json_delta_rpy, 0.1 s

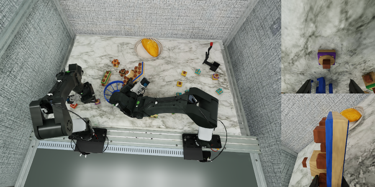R 249 77 183, 98 3 -22, -12 -76 -64, 27. L 200 303 66, 11 -23 -97, 90 43 0, 52. Camera -173 11 865, 46 3 -89, 6 -100 0

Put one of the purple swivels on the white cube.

{"right": {"grip": 0.00}}
